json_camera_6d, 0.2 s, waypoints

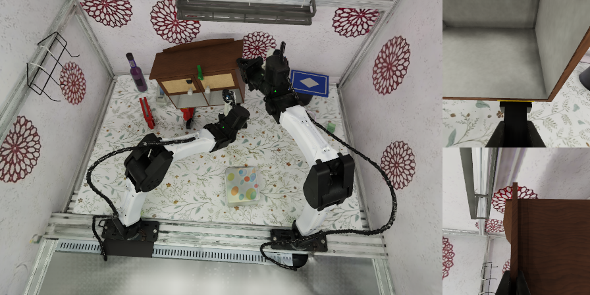R 64 -284 808, -54 -66 53, 25 47 85, 6. L 59 -146 968, 20 -57 80, 96 -4 -26, 20. Camera 935, 1 -46 -89
{"right": {"position": [0.064, -0.284, 0.808], "rotation": [0.804, -0.588, 0.087, 0.251, 0.470, 0.846], "gripper": 0.006}, "left": {"position": [0.059, -0.146, 0.968], "rotation": [-0.181, -0.822, -0.541, 0.964, -0.038, -0.264], "gripper": 0.020}}

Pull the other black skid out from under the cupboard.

{"right": {"position": [0.064, -0.285, 0.807], "rotation": [0.807, -0.584, 0.084, 0.248, 0.464, 0.851], "gripper": 0.000}, "left": {"position": [0.055, -0.125, 0.957], "rotation": [-0.167, -0.831, -0.530, 0.967, -0.033, -0.254], "gripper": 0.017}}
